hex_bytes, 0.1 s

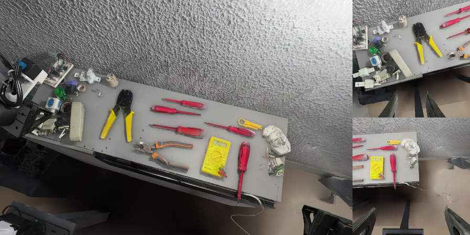R 286 431 -33, 15 86 48, 95 1 -31, 92. L -323 475 200, 20 89 40, 87 2 -50, 36. Camera 750, 0 93 36, 100 0 0

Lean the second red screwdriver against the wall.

80080080080080080000081882E8477EB7F58399CB
